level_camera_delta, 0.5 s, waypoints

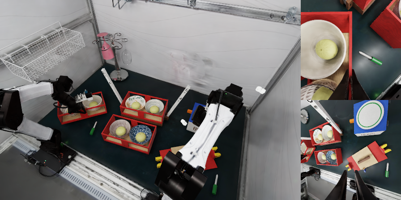R 192 558 390, -17 89 42, 86 35 -37, 21. L -383 740 596, 44 89 9, 38 -10 -92, 5. Camera 817, 0 73 68, 100 0 0

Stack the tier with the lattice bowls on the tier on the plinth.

R522524456511498500511 L504476514511502498495
